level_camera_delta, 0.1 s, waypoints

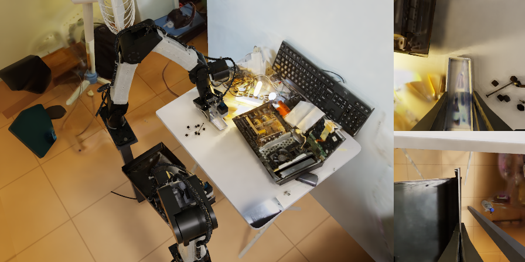R -17 1150 464, 37 91 20, 59 -7 -80, 3. L 58 1111 846, 27 91 -32, -82 4 -57, 44. Camera 1129, 0 82 57, 100 1 0

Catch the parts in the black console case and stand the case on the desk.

R500537521509514498497 L496500497500501501484
